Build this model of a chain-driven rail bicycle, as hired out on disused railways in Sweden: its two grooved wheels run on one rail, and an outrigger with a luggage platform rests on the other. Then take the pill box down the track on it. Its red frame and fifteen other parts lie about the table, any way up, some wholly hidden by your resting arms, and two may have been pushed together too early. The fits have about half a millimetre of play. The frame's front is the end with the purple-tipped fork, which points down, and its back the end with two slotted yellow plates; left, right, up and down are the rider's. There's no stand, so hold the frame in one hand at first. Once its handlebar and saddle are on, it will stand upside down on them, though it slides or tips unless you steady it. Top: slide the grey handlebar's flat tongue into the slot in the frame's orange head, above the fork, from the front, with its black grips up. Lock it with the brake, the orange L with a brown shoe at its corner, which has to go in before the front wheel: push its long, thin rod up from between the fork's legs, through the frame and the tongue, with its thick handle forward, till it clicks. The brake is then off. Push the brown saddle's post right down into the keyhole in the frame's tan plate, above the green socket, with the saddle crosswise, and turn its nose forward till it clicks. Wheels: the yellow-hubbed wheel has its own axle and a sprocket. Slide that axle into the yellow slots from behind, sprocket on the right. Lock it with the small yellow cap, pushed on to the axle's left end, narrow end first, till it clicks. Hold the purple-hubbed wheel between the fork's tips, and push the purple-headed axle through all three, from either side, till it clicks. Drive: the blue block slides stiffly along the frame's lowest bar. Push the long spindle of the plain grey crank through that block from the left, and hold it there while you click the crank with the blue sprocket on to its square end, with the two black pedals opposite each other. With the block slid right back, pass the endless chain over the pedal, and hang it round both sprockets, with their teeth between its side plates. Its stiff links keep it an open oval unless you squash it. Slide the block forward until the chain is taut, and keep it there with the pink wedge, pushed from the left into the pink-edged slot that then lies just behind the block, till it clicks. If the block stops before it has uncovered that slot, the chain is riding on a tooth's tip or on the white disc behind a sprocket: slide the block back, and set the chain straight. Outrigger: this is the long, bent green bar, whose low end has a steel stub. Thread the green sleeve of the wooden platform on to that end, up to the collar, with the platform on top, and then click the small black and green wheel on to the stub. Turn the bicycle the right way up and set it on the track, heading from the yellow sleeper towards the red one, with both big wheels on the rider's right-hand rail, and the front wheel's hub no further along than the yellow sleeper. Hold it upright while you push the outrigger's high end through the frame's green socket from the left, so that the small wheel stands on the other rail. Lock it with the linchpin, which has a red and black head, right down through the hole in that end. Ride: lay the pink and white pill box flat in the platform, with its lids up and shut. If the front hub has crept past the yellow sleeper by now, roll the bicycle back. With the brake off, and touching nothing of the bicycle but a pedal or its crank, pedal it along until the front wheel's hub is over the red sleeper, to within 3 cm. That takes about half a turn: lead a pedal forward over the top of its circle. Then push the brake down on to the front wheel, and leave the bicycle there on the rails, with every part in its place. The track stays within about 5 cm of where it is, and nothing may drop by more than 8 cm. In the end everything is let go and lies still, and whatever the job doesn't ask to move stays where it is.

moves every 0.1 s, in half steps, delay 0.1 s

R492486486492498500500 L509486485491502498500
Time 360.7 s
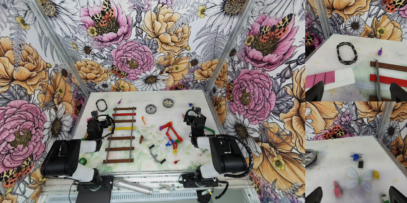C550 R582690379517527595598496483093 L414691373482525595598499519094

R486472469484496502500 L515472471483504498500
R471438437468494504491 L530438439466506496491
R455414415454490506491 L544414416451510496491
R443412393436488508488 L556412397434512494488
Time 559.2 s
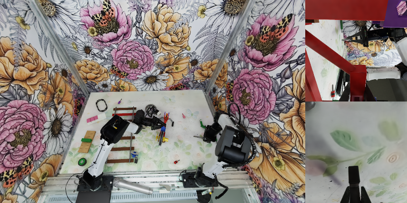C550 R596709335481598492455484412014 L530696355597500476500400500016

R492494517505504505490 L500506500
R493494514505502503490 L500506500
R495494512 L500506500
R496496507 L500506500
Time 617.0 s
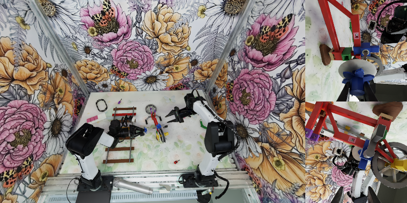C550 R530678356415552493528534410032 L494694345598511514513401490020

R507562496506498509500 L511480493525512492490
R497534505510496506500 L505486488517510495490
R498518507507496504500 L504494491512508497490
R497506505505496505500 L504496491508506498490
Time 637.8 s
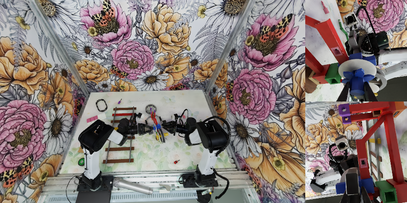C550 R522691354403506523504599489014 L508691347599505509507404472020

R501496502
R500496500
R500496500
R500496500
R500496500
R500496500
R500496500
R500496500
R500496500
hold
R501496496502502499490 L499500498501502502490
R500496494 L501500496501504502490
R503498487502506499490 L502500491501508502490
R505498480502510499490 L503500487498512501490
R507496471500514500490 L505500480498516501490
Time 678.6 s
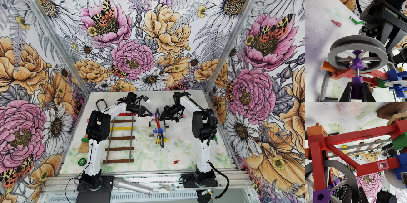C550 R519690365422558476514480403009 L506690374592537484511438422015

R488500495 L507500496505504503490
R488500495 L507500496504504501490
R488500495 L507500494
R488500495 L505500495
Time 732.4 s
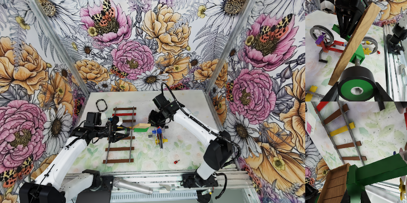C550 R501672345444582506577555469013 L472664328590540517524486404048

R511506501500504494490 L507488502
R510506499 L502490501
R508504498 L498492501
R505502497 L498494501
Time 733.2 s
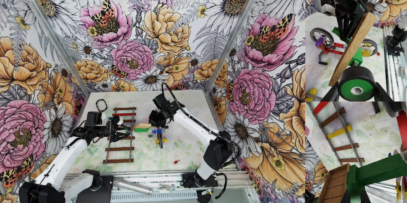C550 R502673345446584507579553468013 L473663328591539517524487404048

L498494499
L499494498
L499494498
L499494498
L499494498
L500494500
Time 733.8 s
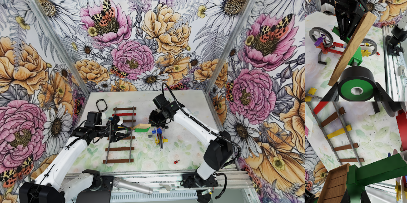C550 R502672345446584507579553468013 L473664328590539516524486404048

L501494502
L501494502
hold
hold
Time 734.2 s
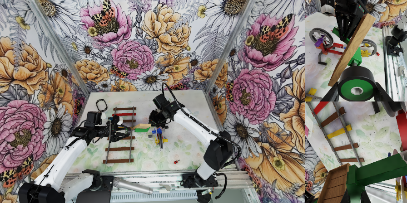C550 R502672345446584507578553468013 L473663328591539516523486404048

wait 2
L502502501
L504504501
L511506503
L516508504
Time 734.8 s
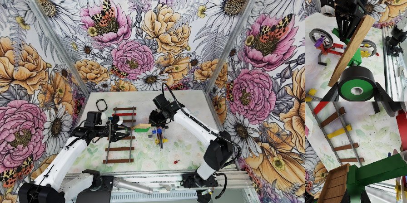C550 R502672345446584507578553468013 L473663328591539516523486404048

L516512504
L514516505
L507520504
L503522503499496504490
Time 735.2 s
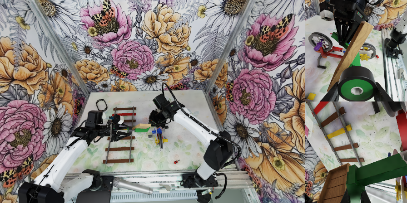C550 R502672345447584507579553468013 L475661328592537516522486403048

L503522503500496506490
L502522501500498506490
L501522502502498506490
R496498501 L501520502
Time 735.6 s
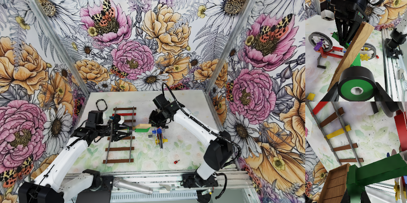C550 R503673345447585507579552467013 L475662328592537516523486404048

R496496501 L499516502
R494494502 L499512502
R492492500 L499508502
R492492500 L498506501
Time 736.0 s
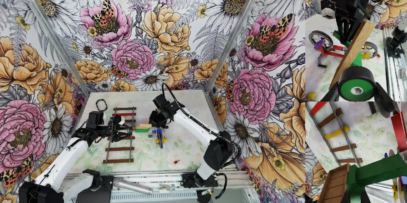C550 R503673345448585507579551467013 L475663328591538517523487404048

R492492500 L500506500
R492492500 L500504500
R492492500 L500504500
R492492500
R492494502
R492492502
R492492500
R492492502
R494494502 L496498499
R494494502 L489496499
R494494502 L481488497
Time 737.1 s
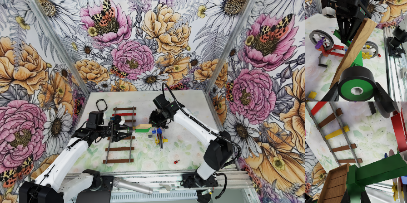C550 R503673345448585507579552467013 L475664329591539517524487404048

R499496502 L474480494
R501498504 L476480494
R507502504 L481484492
R511504503 L490486492
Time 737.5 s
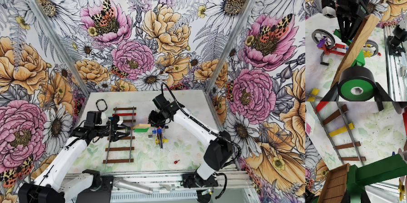C550 R501672344444583506578555469013 L473663328590540518524487404048

R513506503500502494490 L495480495
R513506503500502494490 L500476500
R513506503500502494490 L505476503505502495490
R511506501500502494490 L509478504505502495490
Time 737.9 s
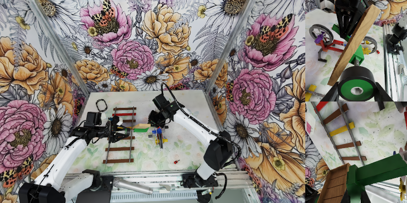C550 R501672344444582506577555469013 L472664327590541516524485404048

R511506501500502494490 L510478508505500495490
R508506500500502494490 L510478508505500495490
R506504500 L506478507507502494490
R504504501 L503480505507502494490
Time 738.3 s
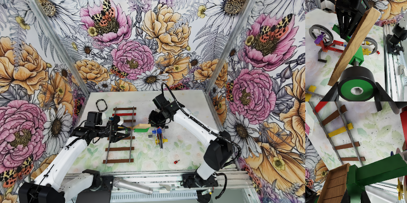C550 R501672344445583507578554468013 L473664328589541516525485404048

R504504501 L501480504505502495490
R504504499 L501482504505500495490
R502504499 L501480504505500495490
R502504499 L501480504505502495490
R502504499 L502482501505502495490
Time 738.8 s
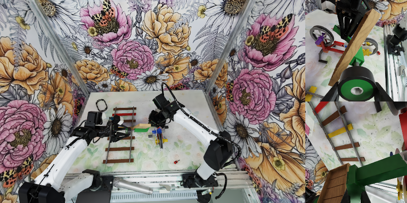C550 R502672345446584507578554468013 L473664328590541517525485404048

R502504499 L502484499503502495490
L502484499
L502486499
L502488499
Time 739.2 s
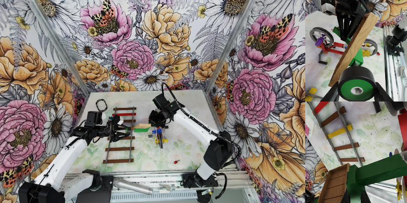C550 R502672345446584507578553468013 L473663328590540517524486404048

L502494499
hold
hold
hold
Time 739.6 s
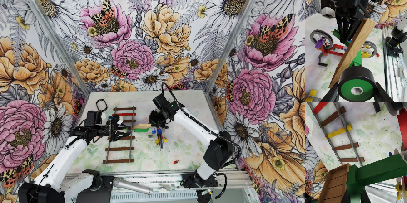C550 R502672345446584507578553468013 L474662328591539516523486404048

L502502499
L504504501
L509506502
L513508503
L513512503
L511516503
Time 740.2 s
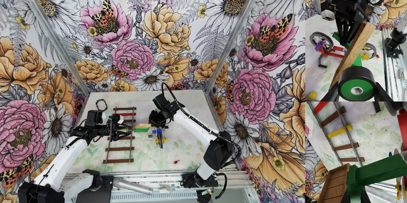C550 R502672345446584507579553468013 L475661328591538516523487404048

L505520503
L502522501499496504490
R496498499 L501524502500496506490
R496498499 L500524500500496506490
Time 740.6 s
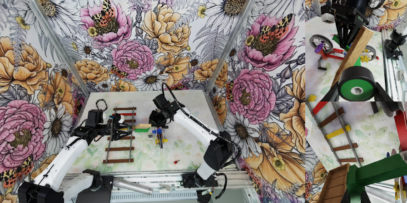C550 R503673345447585507579552467013 L476660329592536516522487403048

R496498499 L498524501498498507490
R496498499 L498524501498498507490
R496498499 L498524501497498505490
R496498499 L498522499497498505490
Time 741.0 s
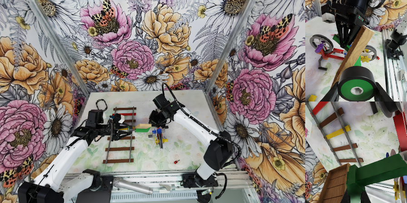C550 R503673345448585508579552467013 L476660329592537517523487403048

R494496500 L498516499
R491496498 L500508500
R491496498500498506490 L500504500
R491496498
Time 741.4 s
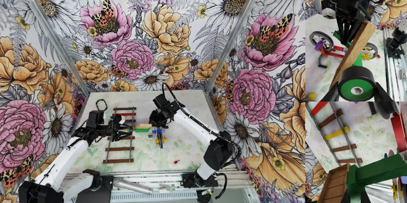C550 R503673345448585508580551467013 L476662329591538517524487404048

R491496498
R491494498
R491494498
R491494498
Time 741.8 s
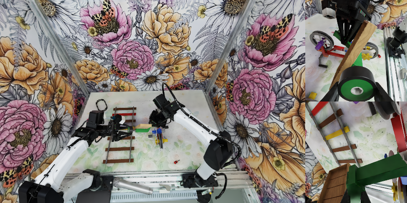C550 R503673345448585508579551467013 L476663329591539517524487404048

R491494498 L495498497
R491494498 L491496496500500500490
R493494498 L484492496
R494494500 L481488497
L481484497
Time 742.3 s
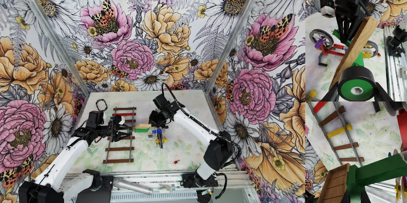C550 R502673345446584506578553468013 L475663329590539517524487404048

R505498503 L484486496
R509502502500504494490 L487490497
R511504503500504494490 L489492499
R513504503500504494490 L491492498
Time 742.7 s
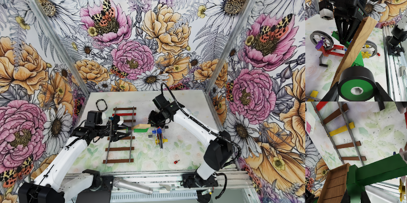C550 R501672344444582506578555469013 L474662328591539517522489403048

R513504503500504494490 L492492500
R513504503500504494490 L492492500
R511502503500504494490 L494492500
R511502501500502494490 L499488502
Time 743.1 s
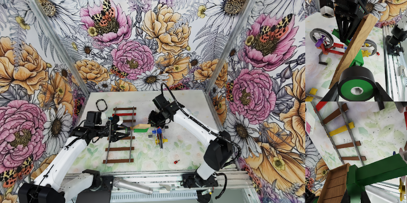C550 R501672344444583506577555469013 L473663328590540516524486404048

R509504502500502494490 L502484506506500498490
R509504502500502494490 L502484506508500498490
R509506502500502494490 L502490506506500498490
R509506502 L501494504
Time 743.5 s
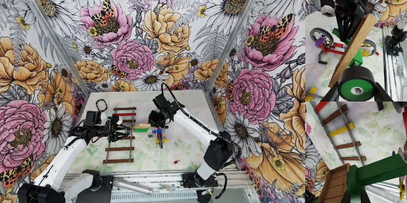C550 R501672344445583506578554468013 L472662328590540516524486404048

R504504501 L501494504
L501494504
L501496502
hold
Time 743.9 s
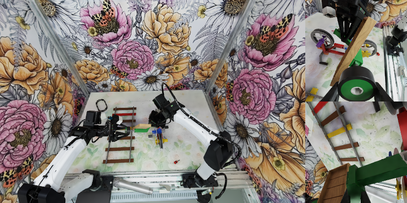C550 R502672344446584507578553468013 L473662328590540517524487404048

hold
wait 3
L502500499
hold
L502502501502498499490
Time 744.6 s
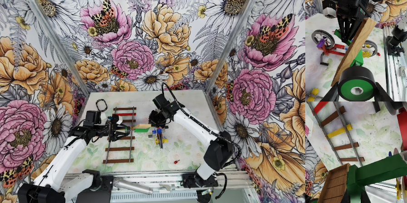C550 R502672344446584507578553468013 L473661328590539517524488404048

hold
L501504498
L501510498
L501514498
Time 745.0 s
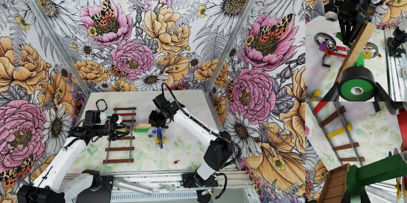C550 R502672344446584507578553468013 L473660329591538519524490404048

L499514498
L499514498
L499508498
L499506498
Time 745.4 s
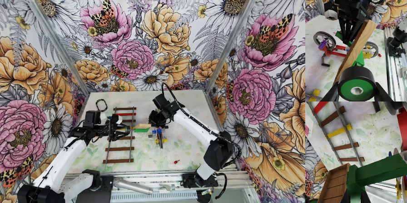C550 R502672344446584507578553468013 L473661329590538519525489404048

hold
hold
hold
hold
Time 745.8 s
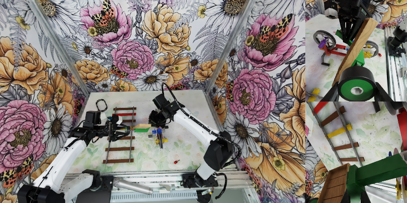C550 R502672344446584507578553468013 L472661329590539519525489404048

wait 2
L501502496498500501490
L501502496
L501502496496500501490
L503502497
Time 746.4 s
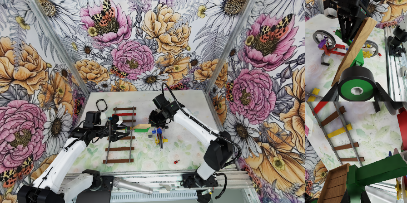C550 R502672344446584507578553468013 L473662328590539519525489404048

L504504499
L508506500
L511508503
L509506504
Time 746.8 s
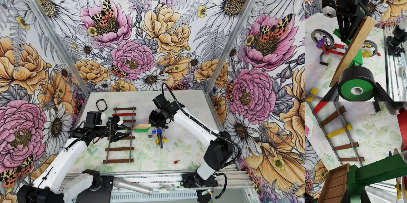C550 R502672344446584507578553468013 L474662328590540518525487404048

L508502506
L508500508
L508500506
L505500505
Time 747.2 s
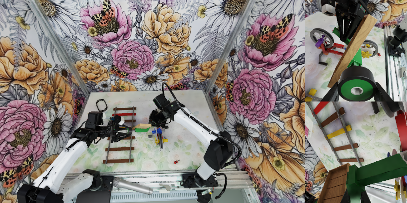C550 R503672345447584508579553468013 L475663328590540518525487404048

R496500499 L505500503
R495500497 L505498503
R495500497 L505498503
R495500497 L505498503
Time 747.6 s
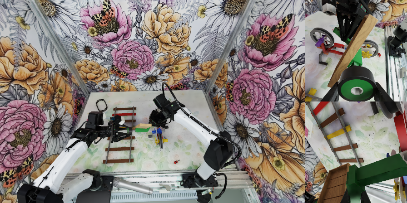C550 R503672345447584508579552468013 L475663328590540519526486404048

R495500497 L505498503
R495498497 L504498501
R495498497
R495500497
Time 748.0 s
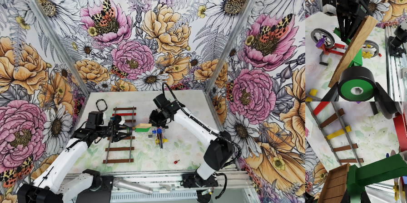C550 R503672345447585508579552467013 L475663328590540519526487404048

R495498497
R495498497 L496496499
R495498497 L491494498
R495498497 L484490496
R495498497 L478486495
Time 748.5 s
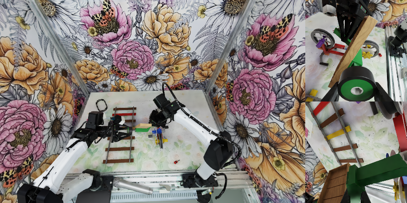C550 R503672345447585508579552467013 L475663328590540519526488404048

R495498497 L477482491
L481480492
R507502502 L488482493
R509504504 L490482492
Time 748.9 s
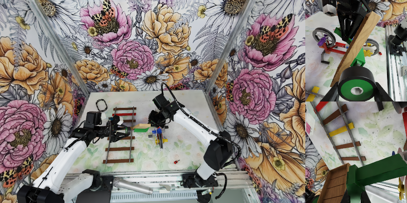C550 R501672344444583506578555469013 L473663328589541519526488404048

R511506503 L491482496
R511506503 L491482498
R509506504 L498484499
R509506504 L502486499
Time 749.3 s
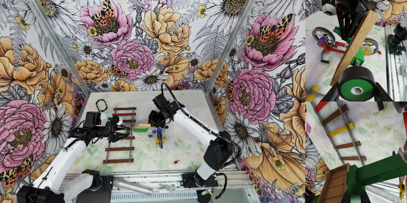C550 R501672344444583506578555469013 L472663328589541519526488404048

R509504502 L506488500
R509504502 L507488502
R506504498 L505490503
R504502499 L501492502
